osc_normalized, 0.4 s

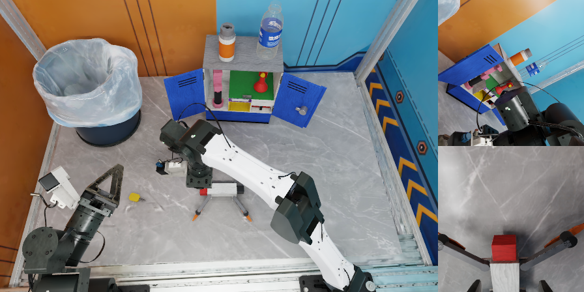R 296 56 99, 0 4 -100, 100 -8 0, 43. L 246 231 295, 90 -43 6, -27 -43 86, 93. Camera 2 18 860, 47 -3 -88, -5 -100 0

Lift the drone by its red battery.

[-0.005, 0.004, -0.058, 0.018, -0.013, 0.016, 0.06, 0.000, 0.000, 0.000, 0.000, 0.000, 0.000, -0.99]
